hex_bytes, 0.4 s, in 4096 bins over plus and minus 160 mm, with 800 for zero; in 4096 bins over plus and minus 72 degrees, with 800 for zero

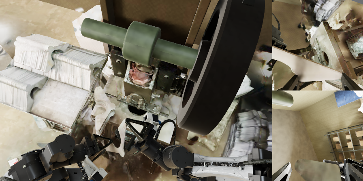R -36 609 171, -80 -28 53, -40 91 -13, 89. L -102 723 136, 79 52 33, -44 85 -29, 66. Camera 895, 1 90 45, 100 -1 0

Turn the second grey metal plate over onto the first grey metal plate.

8068007FA7F98098030CA7F78078007F57FD80467F
